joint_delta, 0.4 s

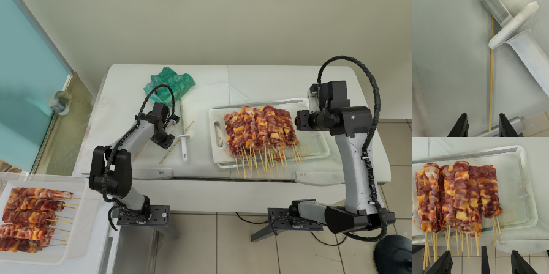R joints 6 74 96 -81 3 5, 274 -289 308, 52 0 -86, 0 -100 0, 59. L joints -12 91 61 -49 2 19, 301 238 68, 17 -7 -98, -52 -86 -3, 32. Camera -151 34 973, 47 3 -88, 3 -100 -2

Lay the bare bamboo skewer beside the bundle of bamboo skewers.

L498522490517515501499
